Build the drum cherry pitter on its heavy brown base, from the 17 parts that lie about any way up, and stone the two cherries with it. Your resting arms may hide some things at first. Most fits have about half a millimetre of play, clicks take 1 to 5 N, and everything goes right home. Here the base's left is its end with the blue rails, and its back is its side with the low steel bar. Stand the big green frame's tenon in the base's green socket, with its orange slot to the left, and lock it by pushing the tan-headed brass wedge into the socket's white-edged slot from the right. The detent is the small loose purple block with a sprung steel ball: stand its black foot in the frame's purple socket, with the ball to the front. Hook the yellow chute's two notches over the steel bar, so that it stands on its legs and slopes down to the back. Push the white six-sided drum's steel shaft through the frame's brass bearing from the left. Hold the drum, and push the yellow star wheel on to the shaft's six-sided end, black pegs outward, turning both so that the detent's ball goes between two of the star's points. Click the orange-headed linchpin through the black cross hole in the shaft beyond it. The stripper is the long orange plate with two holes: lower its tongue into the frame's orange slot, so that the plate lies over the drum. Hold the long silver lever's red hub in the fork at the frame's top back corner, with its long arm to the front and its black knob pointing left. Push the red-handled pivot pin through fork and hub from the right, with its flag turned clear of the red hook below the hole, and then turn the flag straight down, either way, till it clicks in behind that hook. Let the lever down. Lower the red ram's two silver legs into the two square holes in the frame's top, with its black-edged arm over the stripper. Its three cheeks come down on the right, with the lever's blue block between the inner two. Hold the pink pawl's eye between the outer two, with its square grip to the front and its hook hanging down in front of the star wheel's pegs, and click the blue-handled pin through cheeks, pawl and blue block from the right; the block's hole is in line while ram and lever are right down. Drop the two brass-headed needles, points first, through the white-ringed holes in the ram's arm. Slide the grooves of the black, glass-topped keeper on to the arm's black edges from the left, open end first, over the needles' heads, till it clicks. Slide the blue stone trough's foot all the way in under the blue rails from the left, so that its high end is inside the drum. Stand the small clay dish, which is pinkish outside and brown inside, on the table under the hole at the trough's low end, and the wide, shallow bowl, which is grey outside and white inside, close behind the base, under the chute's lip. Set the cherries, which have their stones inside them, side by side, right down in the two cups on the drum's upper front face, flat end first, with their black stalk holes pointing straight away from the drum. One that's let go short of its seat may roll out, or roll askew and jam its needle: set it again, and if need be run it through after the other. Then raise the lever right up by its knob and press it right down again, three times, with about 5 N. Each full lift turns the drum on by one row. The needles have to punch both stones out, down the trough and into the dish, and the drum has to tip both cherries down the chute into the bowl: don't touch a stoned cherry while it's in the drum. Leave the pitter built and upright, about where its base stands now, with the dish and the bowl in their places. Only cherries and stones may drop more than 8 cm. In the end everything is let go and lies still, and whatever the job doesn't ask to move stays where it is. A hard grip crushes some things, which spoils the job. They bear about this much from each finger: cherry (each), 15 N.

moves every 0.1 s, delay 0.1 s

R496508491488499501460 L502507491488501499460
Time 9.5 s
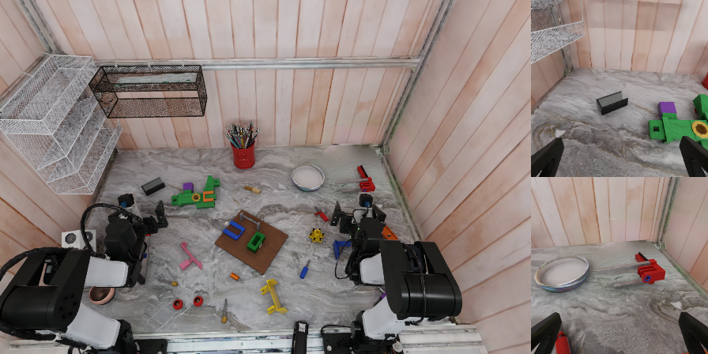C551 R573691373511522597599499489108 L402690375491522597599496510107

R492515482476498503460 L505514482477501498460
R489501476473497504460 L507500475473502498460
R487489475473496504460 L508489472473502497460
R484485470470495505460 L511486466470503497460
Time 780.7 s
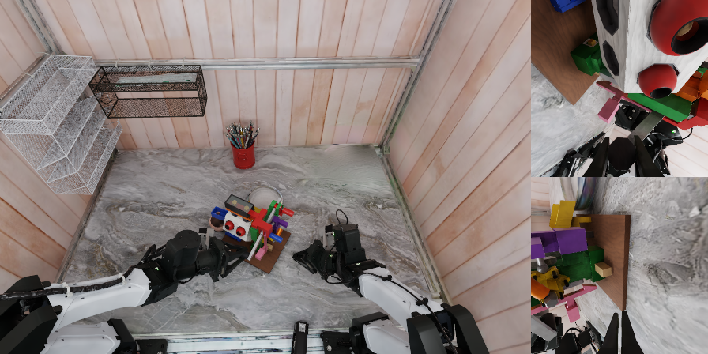C551 R525705337429559538553581475001 L485689333583540540521413544020

L499502500
L499502500
L499502500
hold
hold
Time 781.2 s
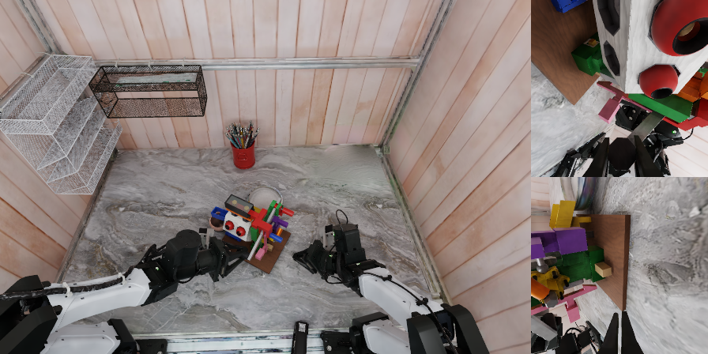C551 R525705337429559538553581475001 L485689333582540540521413544020

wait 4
L500491500501500498490
L500481500503500497490
L501470500504500495490
L502459499506500494490
L502453500506500494490
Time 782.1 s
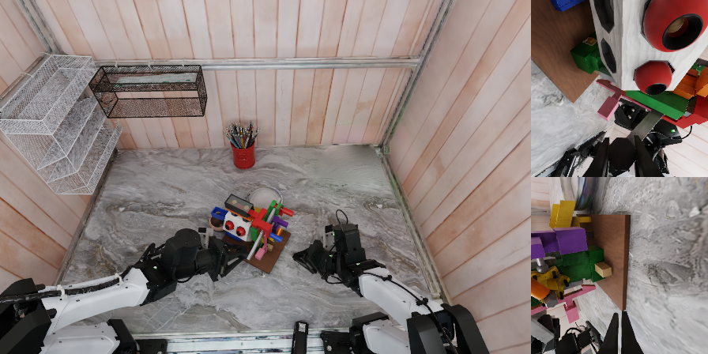C551 R525705337429559538553581475001 L485687333582541539522413545020

L501446501506500493490
L502442503506499493490
L503439504507499493490
L504438507507499493490
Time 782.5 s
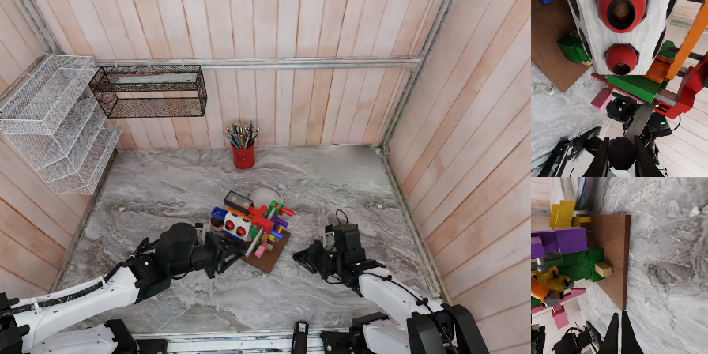C551 R525705337429559538553581475001 L484678332582541539522413545020

L504438509507498493490
L505438511509498491490
L506436512511498488490
L508432514515498485490
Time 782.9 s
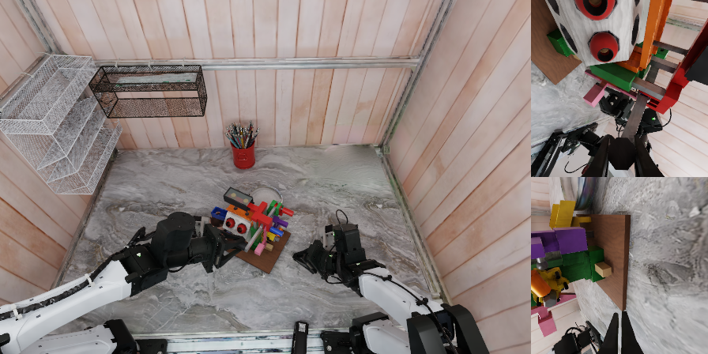C551 R525705337429559538553581475001 L484671332581544538525415547020

L508429513517498482490
L508428514518498481490
L507431512518498481490
L506441510516499483490
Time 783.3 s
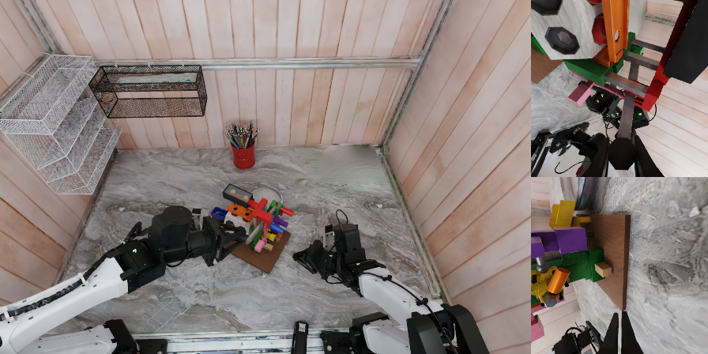C551 R525705337429559538553581475001 L486664334583539540521412543020

L506442510515499484490
L506442510515499484490
L505443510515499484490
L505443510515499484490
L505442510515499484490
L505442510515498484490
L505443510515498484490
L505443510515499484490
L506443510515499484490
L506443510515499484490
L505443510515499484490
L505443510515499484490
L505442510515499484490
L505443510515498484490
L505443510515498484490
L505443510515499484490
L506443509515499484490
L506442510515499484490
L505443510515499484490
L505443510515499484490
L505443510515499484490
L505443510515498484490
L505443510515498484490
L505443510515498484490
L506443510515499484490
L506443510515499484490
L504452508513499486490
L503462506510499489490
L501473504507499492490
L500484502505499495490
L498496499502499497490
L497507497499499500490
L495518495497499503490
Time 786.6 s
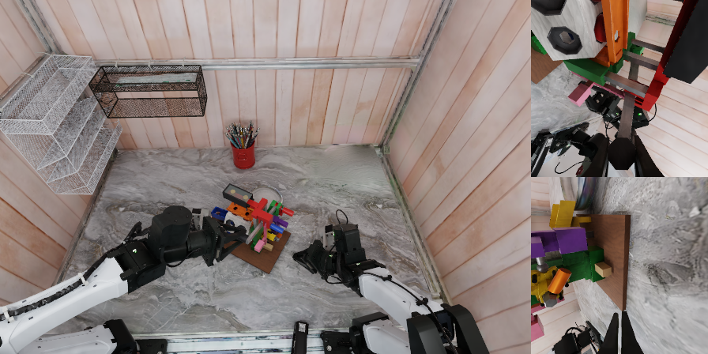C551 R525705337429559538553581475001 L485665333583540540521413544020

L493526494495499505490
L492533494495498505490
L492537494495498505490
L493539496497498503490
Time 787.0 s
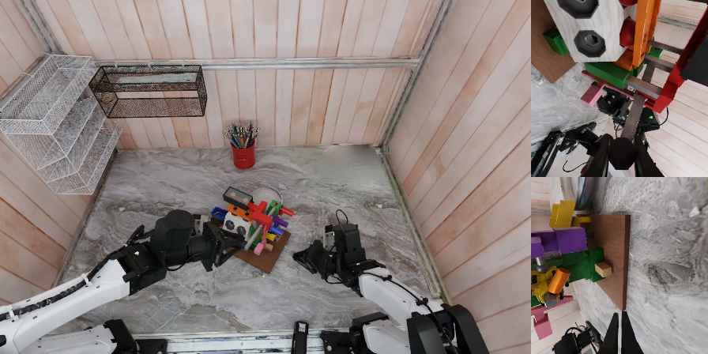C551 R525705337429559538553581475001 L484673332581546537525416548020

L493539497499497501490
L494541499500497501490
L495543501499497501490
L496542503499497502490
